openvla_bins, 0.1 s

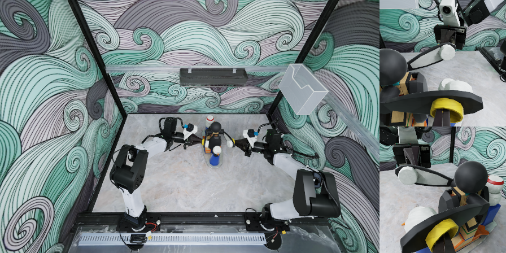R 239 85 823, -91 -17 38, 38 -70 60, 0. L 60 78 820, 99 13 11, -3 75 -66, 0. Camera 869, 0 -66 -75

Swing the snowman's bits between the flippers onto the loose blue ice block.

127 132 131 124 128 128 0 130 131 131 126 127 129 0
